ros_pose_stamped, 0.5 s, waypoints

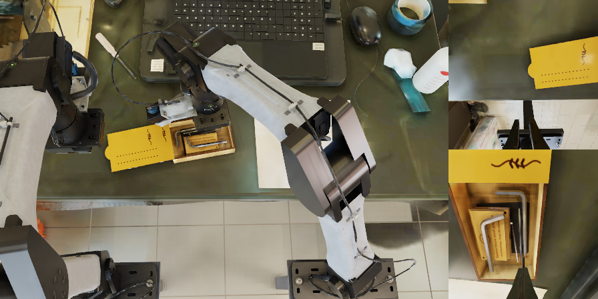R 318 28 39, 1 -1 -100, 98 20 1, 1. L 239 251 104, -1 0 -100, 1 -100 0, 12. Camera -7 23 823, 31 -3 -95, -2 -100 3
right_pose: {position: {x: 0.3179, y: 0.0284, z: 0.0387}, orientation: {x: 0.634, y: 0.774, z: -0.002, w: 0.007}}
right_gripper: {position: 0.0014}
left_pose: {position: {x: 0.2395, y: 0.2515, z: 0.1045}, orientation: {x: 1.000, y: 0.003, z: -0.004, w: 0.002}}
left_gripper: {position: 0.0121}

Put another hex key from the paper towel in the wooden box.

right_pose: {position: {x: 0.3163, y: 0.0249, z: 0.0148}, orientation: {x: 0.634, y: 0.773, z: -0.005, w: 0.002}}
right_gripper: {position: 0.0000}
left_pose: {position: {x: 0.2397, y: 0.2514, z: 0.1044}, orientation: {x: 1.000, y: 0.003, z: -0.003, w: 0.002}}
left_gripper: {position: 0.0113}
